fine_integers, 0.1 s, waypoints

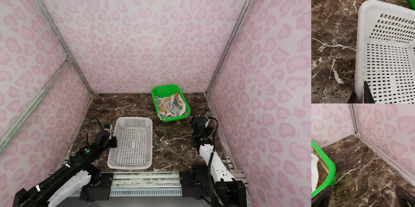R 307 -378 179, 78 -47 -43, -56 -82 -12, 97. L 226 217 106, 67 -15 -72, -2 -98 19, 8. Camera -120 -61 904, 63 0 -78, -1 -100 0
30733,-37847,17915,23433,-8245,15457,9680,22650,21739,10632,27548,791,10677,847

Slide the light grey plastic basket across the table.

30736,-37850,17925,23429,-8246,15461,9680,20879,22251,9214,27925,2079,10001,0
